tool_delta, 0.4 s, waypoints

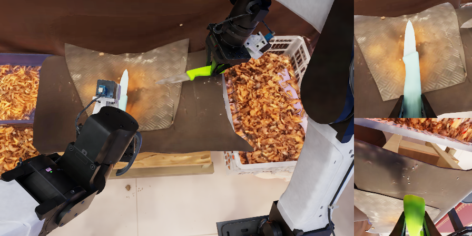R 122 483 347, -23 97 -12, 30 -5 -95, 23. L -92 489 197, 5 69 72, 100 1 -8, 23. Camera 563, 7 91 40, 100 -7 0

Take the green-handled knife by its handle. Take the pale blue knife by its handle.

R503488529488509425477 L525493544493502506477
